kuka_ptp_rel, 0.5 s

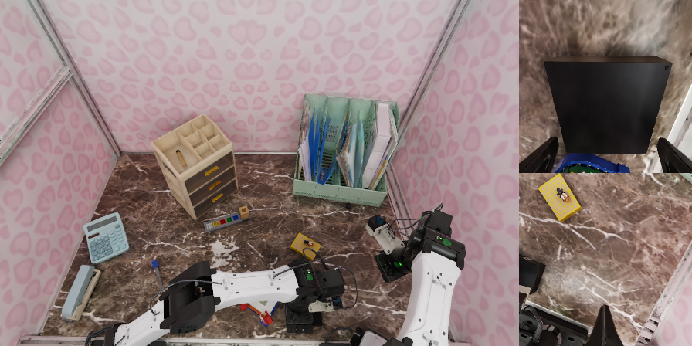R joints -30 64 57 -72 -16 -54, 197 -367 171, 31 14 -94, 42 -91 0, 0. L joints -76 137 115 -67 0 12, 112 -146 33, -1 0 -100, -100 -3 1, 95. Camera -103 -57 912, 63 2 -77, 1 -100 -1

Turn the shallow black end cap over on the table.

L: PTP_REL {A1 -0.07, A2 0.67, A3 -1.79, A4 2.48, A5 0.00, A6 -0.07}
L: GRIP(95.2)
